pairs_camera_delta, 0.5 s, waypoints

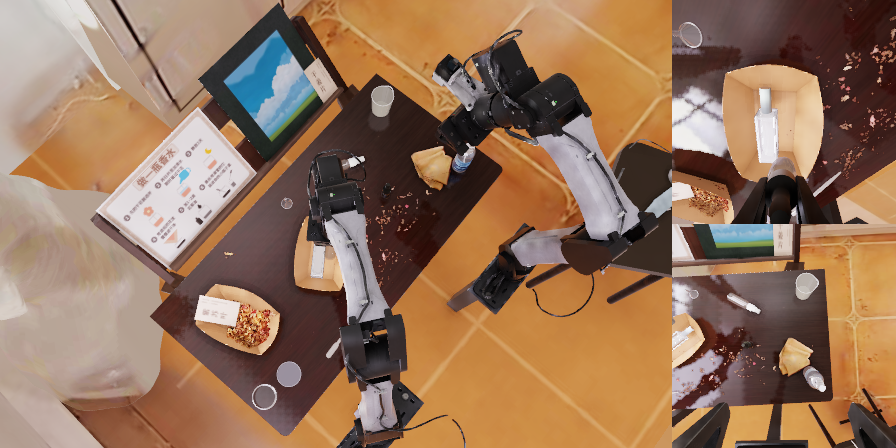R 222 -194 1018, -33 -8 94, 69 -70 19, 92. L -8 28 1146, -6 26 96, 99 11 3, 21. Camera 1230, 0 -27 -96

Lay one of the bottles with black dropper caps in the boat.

R: position x=+0 y=+0 z=+0 | L: position x=-2 y=+24 z=+8 rotation rx=-8.0 ry=+0.3 rz=+1.9 grip=-21
